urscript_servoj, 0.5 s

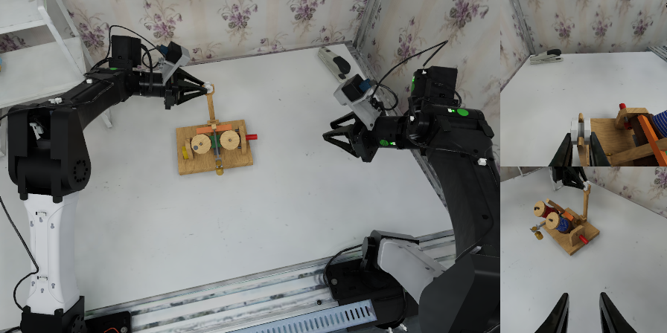R joints -21 55 47 -50 -50 -50, 247 -259 208, 60 59 -54, 70 -71 -1, 31. L joints -18 140 114 -19 69 42, 488 -17 146, -4 -97 -25, -100 4 0, 17. Camera -115 -8 712, 52 -12 -84, -21 -98 0
servoj([-0.3652, 0.9635, 0.8252, -0.8718, -0.8788, -0.8767]) # right
rq_move(170) # right
servoj([-0.3088, 2.4415, 1.9932, -0.3240, 1.2072, 0.7262]) # left
rq_move(210) # left

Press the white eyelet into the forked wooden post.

rq_move(171) # right
servoj([-0.3089, 2.4527, 1.9932, -0.3289, 1.2097, 0.7262]) # left
rq_move(175) # left
